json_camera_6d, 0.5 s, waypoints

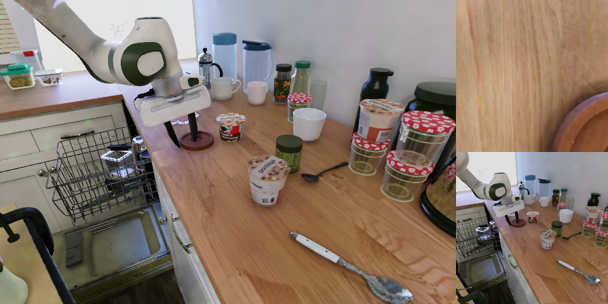R -130 -36 778, 14 81 57, 87 -37 32, 47. Camera 384, -2 -86 -51
{"arm": {"position": [-0.130, -0.036, 0.778], "rotation": [-0.467, -0.449, 0.762, 0.873, -0.372, 0.315], "gripper": 0.047}}

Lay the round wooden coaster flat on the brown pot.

{"arm": {"position": [-0.125, -0.028, 0.787], "rotation": [-0.472, -0.444, 0.761, 0.869, -0.378, 0.319], "gripper": 0.023}}
